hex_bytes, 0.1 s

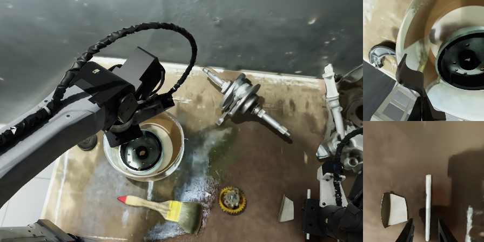R 288 666 37, 2 98 18, 98 1 -18, 34. L -138 586 221, -20 96 22, 37 28 -89, 4. Camera 700, 0 93 36, 100 0 0

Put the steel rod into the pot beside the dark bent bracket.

7FC80083D800800800A6D80A81886E800800800FFF
